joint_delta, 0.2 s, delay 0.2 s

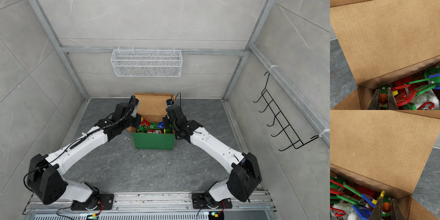R joints 37 84 70 -24 16 13, 372 -82 230, 77 24 -59, 29 -96 -1, 11. L joints -33 83 69 -23 -9 -7, 378 88 232, 75 -31 -59, -38 -93 1, 11. Camera -124 -42 876, 65 -2 -76, -1 -100 2

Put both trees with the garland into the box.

R498501473528499501489 L500500471532500500489
